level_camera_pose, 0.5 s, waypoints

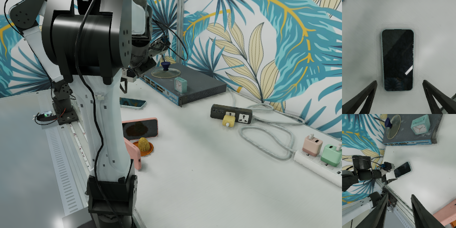R -110 219 717, -15 66 74, 60 66 -46, 46. L -226 387 883, 31 94 -12, -29 -3 -96, 91. Camera 432, 0 48 88, 100 0 0
R472555429485566574560566454046 L444597471531594488471497404091

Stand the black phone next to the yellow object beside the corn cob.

R472555429484566573560565454045 L445604471533594490471499404091
